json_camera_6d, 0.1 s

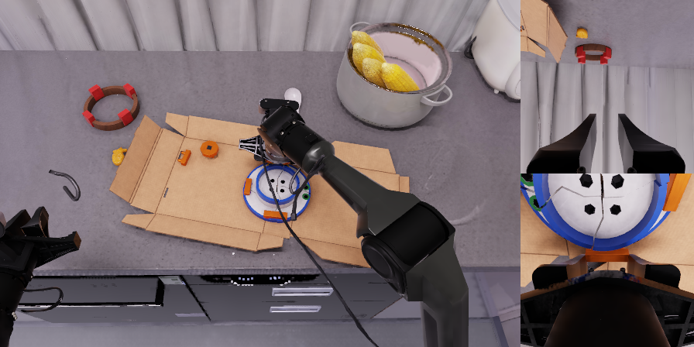R 41 -41 805, 3 15 99, -99 -10 4, 49. L -350 68 553, -18 -56 81, -98 17 -11, 20. Camera 711, 0 -52 -85
{"right": {"position": [0.041, -0.041, 0.805], "rotation": [-0.102, 0.985, -0.142, -0.994, -0.097, 0.042], "gripper": 0.049}, "left": {"position": [-0.350, 0.068, 0.553], "rotation": [0.077, 0.808, 0.584, -0.980, 0.169, -0.105], "gripper": 0.020}}

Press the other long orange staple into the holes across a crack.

{"right": {"position": [0.041, -0.037, 0.809], "rotation": [-0.099, 0.983, -0.155, -0.994, -0.092, 0.051], "gripper": 0.006}, "left": {"position": [-0.350, 0.068, 0.553], "rotation": [0.075, 0.809, 0.583, -0.980, 0.168, -0.106], "gripper": 0.019}}
